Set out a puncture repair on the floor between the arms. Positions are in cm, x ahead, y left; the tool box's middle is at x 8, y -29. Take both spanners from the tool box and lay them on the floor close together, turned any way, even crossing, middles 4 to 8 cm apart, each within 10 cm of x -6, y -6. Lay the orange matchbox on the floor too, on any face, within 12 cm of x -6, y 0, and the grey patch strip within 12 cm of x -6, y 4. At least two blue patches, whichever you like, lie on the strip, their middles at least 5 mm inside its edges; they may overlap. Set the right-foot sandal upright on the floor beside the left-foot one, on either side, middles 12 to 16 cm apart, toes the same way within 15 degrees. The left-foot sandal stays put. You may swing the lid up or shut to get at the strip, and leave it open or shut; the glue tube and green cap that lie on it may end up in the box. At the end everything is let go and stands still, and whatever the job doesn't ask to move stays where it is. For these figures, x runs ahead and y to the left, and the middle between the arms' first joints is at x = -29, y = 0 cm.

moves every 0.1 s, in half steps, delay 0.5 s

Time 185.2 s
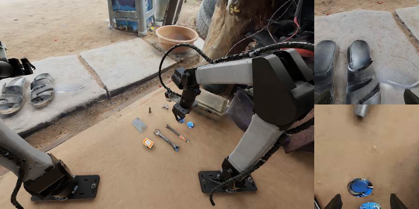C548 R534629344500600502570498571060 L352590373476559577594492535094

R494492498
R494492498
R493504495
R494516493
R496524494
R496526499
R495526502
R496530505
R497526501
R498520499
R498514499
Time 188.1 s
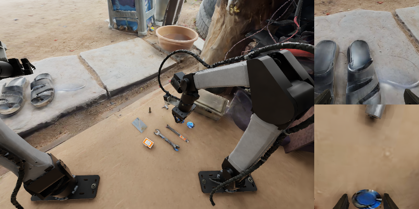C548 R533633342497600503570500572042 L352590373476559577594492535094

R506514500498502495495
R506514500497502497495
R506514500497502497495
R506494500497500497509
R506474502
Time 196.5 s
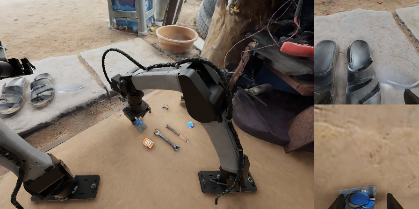C548 R480631340500600504570497571052 L352590373476559577594492535094

R632450494501498509500
R625464498503496510500
R619470496503492510500
R617472495503490510500
R619472496503490510500
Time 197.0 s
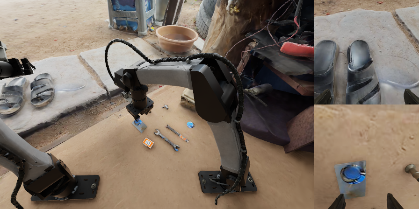C548 R492623338503600502571496570052 L352590373476559577594492535094

R617476495503490510500
R614480494503490510500
R598490490501488509500
R583496489501486509500
R557506490501486509500
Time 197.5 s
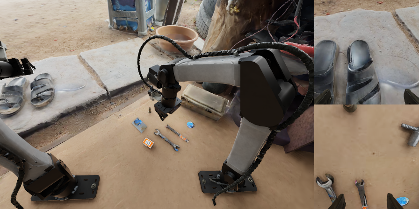C548 R523621338503600502573497568052 L352590373476559577594492535094

R542512490503486510500
R518504492503488510500
R502494494503490510500
R491486496505492510500
R489484494503494510500
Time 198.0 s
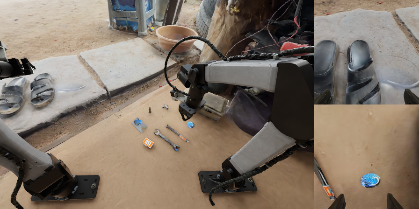C548 R543622338503600501573497568052 L352590373476559577594492535094

R491484490503496510500
R493484489501496509500
R492484488501496509500
R492484488501496509500
R493484489501498509500
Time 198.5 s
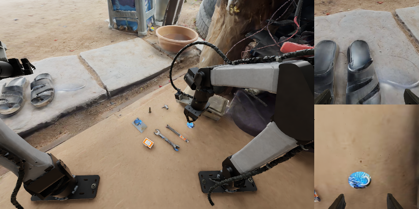C548 R546624338503600502571497570052 L352590373476559577594492535094

R492486488501498509500
R492486488501498509500
R492486488501498509500
R493486489501498509500
R492498486501498509506
R494512487500498506506
R494524487500498506500
R493526491500498506500
R491518495500498506500
R491508496
R493504497
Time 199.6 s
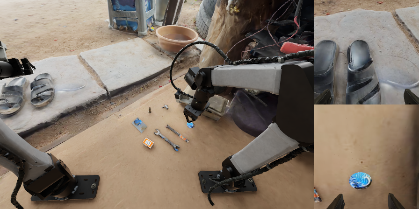C548 R546625337501600502571497571058 L352590373476559577594492535094

R495502492
R495502490
R495502490
R495502490
R495502490
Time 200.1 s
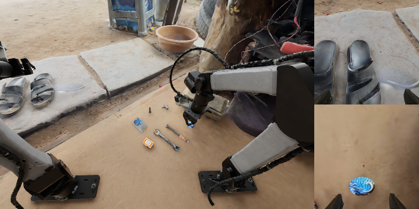C548 R545628337500600503571497571058 L352590373476559577594492535094

R495502490
R497502490
R497502490
R499502491
R498500493
R500500496
R500500496
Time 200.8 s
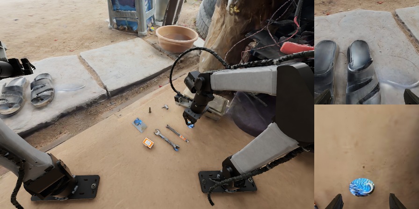C548 R545628337499600503571498571058 L352590373476559577594492535094

hold
R500500496
R499500497
R500500496
R499498497
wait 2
R498510499
R500520500
R500528500
R499530502
R499526504
R498526506
R498516506
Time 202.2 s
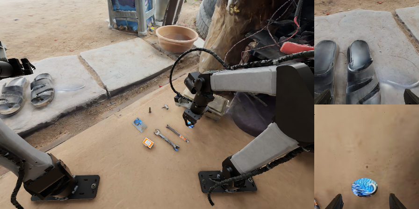C548 R545629336499600502570499571058 L352590373476559577594492535094

R499516504
R499516504
R499516504
R499516504
R499516504
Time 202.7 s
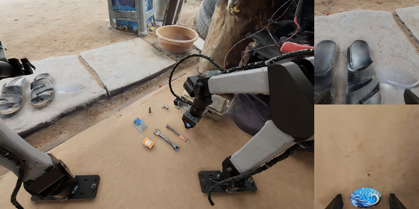C548 R545633336499600501570500572058 L352590373476559577594492535094

R499516504502500501495
R499516504502500501495
R500516504502500501495
R500516504503500499495
R501516503501500498495
R501516503501500498495
R503516503501502498495
R504516501501502498495
R504516501501502498495
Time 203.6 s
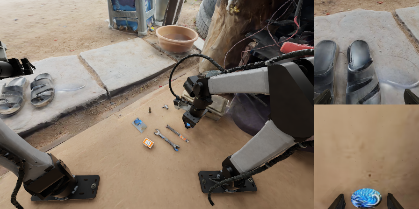C548 R545633336498600501570500572051 L352590373476559577594492535094

R504516501499500497495
R504516500499500497495
R504516500499500497495
R504516500499500497495
R507516498499500497495
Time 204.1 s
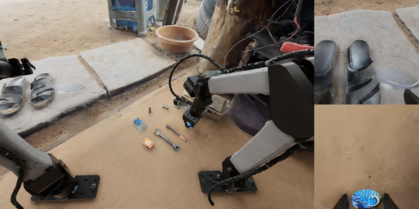C548 R544633336498600502570500572043 L352590373476559577594492535094

R507516498499500497495
R505516498499500497495
R505516498500500496509
R506496500
R506476500
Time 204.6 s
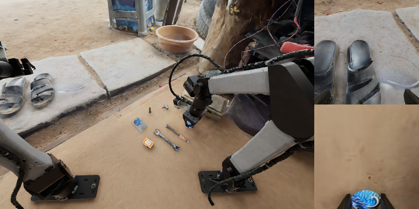C548 R544633336497600502570500572036 L352590373476559577594492535094

R504456500
R499436504
R487410501
R479396494
R480406486
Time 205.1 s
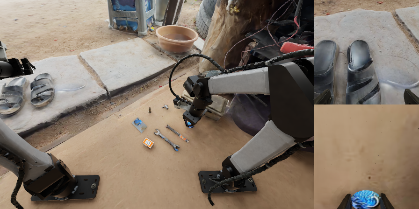C548 R544633336497600502570501572036 L352590373476559577594492535094

R487422482498504495500
R500464483496506494500
R505494487498506495500
R507502492500506496500
R506502496
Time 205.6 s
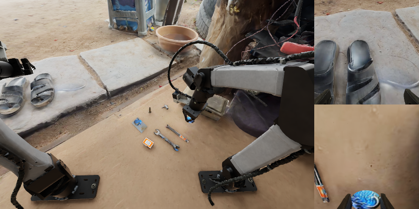C548 R540618337496600504568500573036 L352590373476559577594492535094

R504498500
R504496500
R504496500
R504496500
R504496500
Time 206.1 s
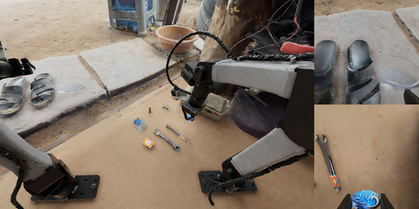C548 R540617335497600501570501572036 L352590373476559577594492535094

R504496500
R504496500
R502496501
R502496501
R502496501
R502496501
R473498498
R443502498
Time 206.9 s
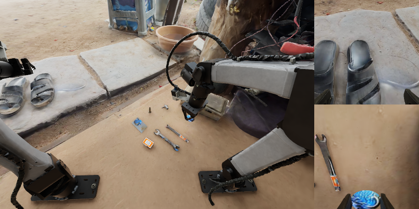C548 R540617335498600501570500571036 L352590373476559577594492535094

R399506496
R373510503
R358510509503506503500
R356510508503510503500
R356510508503512503500
R354512507503512503500
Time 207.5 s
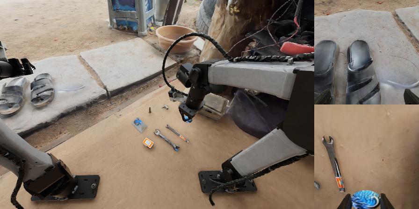C548 R533618332500600501568500573036 L352590373476559577594492535094

R372520505501512503500
R392528504502510501500
R426542504501510498500
R445552505501508498500
R467554509501506498500
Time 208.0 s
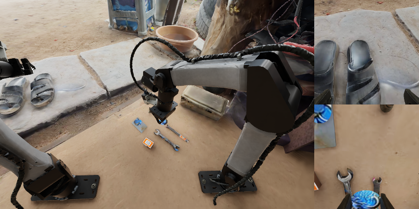C548 R500621331498600502567500574036 L352590373476559577594492535094

R475548514
R481530516503504503500
R486518514505502504500
R491512512
R495512507
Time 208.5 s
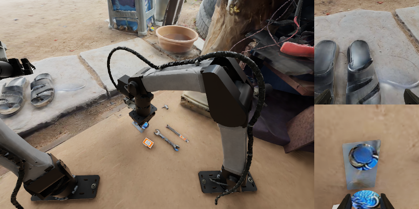C548 R488629330500600500569500573036 L352590373476559577594492535094

R498512506
R500512504
R500512504
R500512504
R500512504
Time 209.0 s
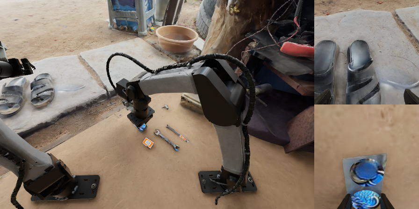C548 R486631331498600502570500572036 L352590373476559577594492535094

R500512504
R501512503
R500512504
R501512503
R501512503
R501512503499502497506
R501514503
R501516503
R501514503
R501508503499500497516
R501500503499500497516
R501476503499500497510
R499452502
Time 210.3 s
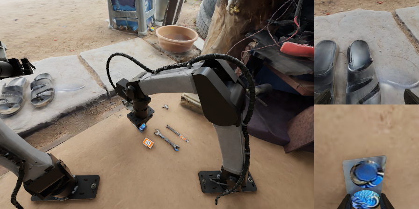C548 R486631331498600502570500571036 L352590373476559577594492535094

R501428503
R504412501
R522392491507500505500
R541374483513500511500
R555362478518500515500
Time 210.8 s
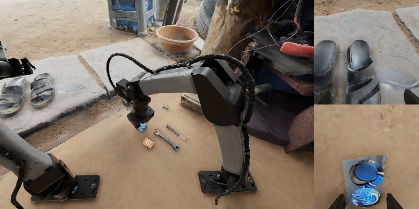C548 R486630331499600501570500571052 L352590373476559577594492535094

R564366473518500515500
R555400478513500511500
R547434483509500505500
R531470490
R519492494
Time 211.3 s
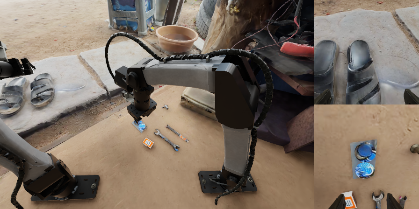C548 R490608329491599508570500571052 L352590373476559577594492535094

R511498500
R508496501
R507496503
R506494502
R506494502
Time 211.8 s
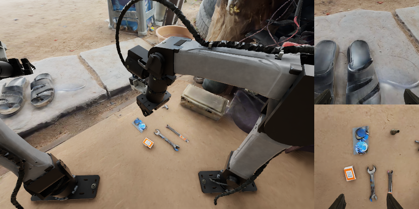C548 R496597326487598512570500571052 L352590373476559577594492535094

R506494502
R505494504
R505494504
R505494504
R505494504
R505494504
R504494501
R503494503
R501494503
R501494503
R501494503
R501494503
R501494503
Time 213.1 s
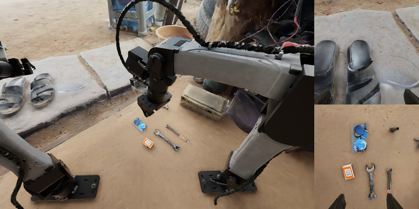C548 R497597325489599512570499571052 L352590373476559577594492535094

R501494503
R501496503
hold
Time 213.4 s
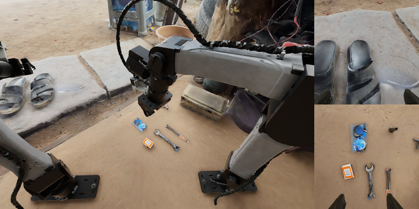C548 R497597326488599513570499571052 L352590373476559577594492535094

done
